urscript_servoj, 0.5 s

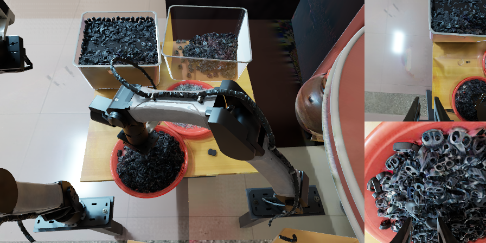R joints 67 132 111 -69 0 101, 172 110 49, -1 0 -100, -56 -83 1, 32. L joints 14 77 98 -83 7 10, 277 347 314, 48 -1 -88, 2 -100 2, 20. Camera -121 5 714, 50 -3 -87, -6 -100 0
servoj([1.1748, 2.3063, 1.9317, -1.2072, -0.0063, 1.7649]) # right
rq_move(166) # right
servoj([0.2386, 1.3451, 1.7020, -1.4472, 0.1218, 0.1815]) # left
rq_move(200) # left

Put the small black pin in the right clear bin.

servoj([1.0640, 2.3406, 2.1078, -1.2644, -0.0002, 0.9392]) # right
rq_move(180) # right
rq_move(199) # left
